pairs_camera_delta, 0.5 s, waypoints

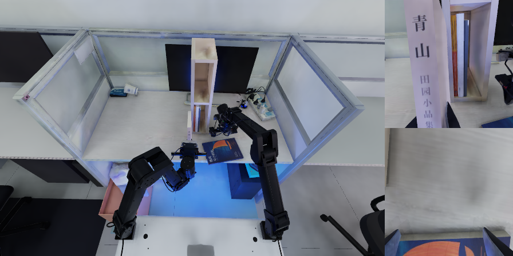R 175 41 1037, -6 45 89, 98 -14 14, 87. L -16 70 880, 1 -77 64, 100 1 0, 19. Camera 863, 2 -64 -77

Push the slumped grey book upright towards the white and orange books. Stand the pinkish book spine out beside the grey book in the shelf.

R: position x=+1 y=+20 z=+16 rotation rx=-0.3 ry=+0.0 rz=-0.1 grip=+1 | L: position x=+0 y=+20 z=+2 rotation rx=-2.1 ry=-0.4 rz=+0.2 grip=-19
